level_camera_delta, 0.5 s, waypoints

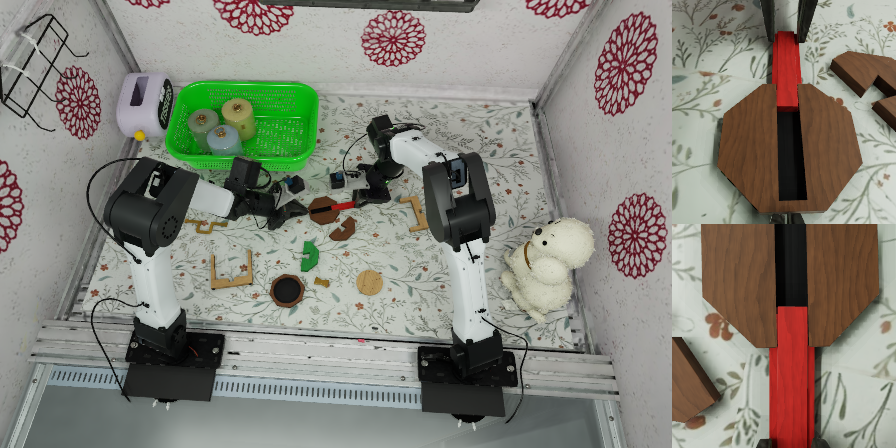R 55 895 550, -44 89 -9, -21 -1 98, 19. L -81 898 523, 82 55 16, 20 -2 -98, 4. Camera 912, 0 88 48, 100 0 0

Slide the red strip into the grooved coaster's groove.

R494493499501501497498 L500500500500500500499
